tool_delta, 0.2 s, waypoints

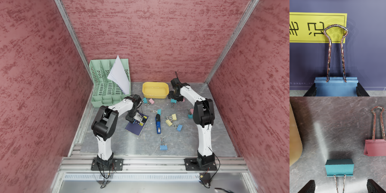R 273 826 617, 9 94 32, 97 -1 -25, 73. L -84 857 428, -1 100 0, -44 -1 -90, 48. Camera 886, 1 79 61, 100 -1 0

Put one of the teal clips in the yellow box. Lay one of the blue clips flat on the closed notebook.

R500500500501500499501 L502502499500501501486
